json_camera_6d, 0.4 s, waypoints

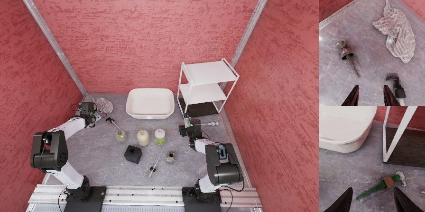R 170 126 949, -18 -28 94, 96 -25 11, 65. L -452 87 967, -28 5 96, 74 -62 25, 37. Camera 898, 0 -64 -77
{"right": {"position": [0.170, 0.126, 0.949], "rotation": [-0.205, -0.927, -0.314, 0.963, -0.248, 0.105], "gripper": 0.065}, "left": {"position": [-0.452, 0.087, 0.967], "rotation": [-0.606, -0.784, -0.135, 0.744, -0.619, 0.251], "gripper": 0.037}}

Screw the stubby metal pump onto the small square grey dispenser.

{"right": {"position": [0.143, 0.125, 0.943], "rotation": [-0.316, -0.914, -0.255, 0.916, -0.364, 0.168], "gripper": 0.065}, "left": {"position": [-0.474, 0.094, 0.965], "rotation": [-0.806, -0.592, 0.000, 0.523, -0.712, 0.469], "gripper": 0.036}}
